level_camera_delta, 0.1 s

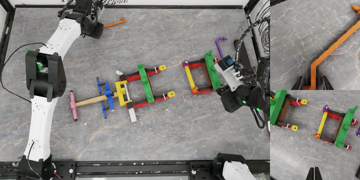R 277 640 245, -28 85 44, 85 1 53, 2. L -158 838 610, 20 87 46, 92 0 -40, 30. Camera 853, 2 93 36, 100 -2 0

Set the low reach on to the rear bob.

R500500500500500500499 L502499504502499500499
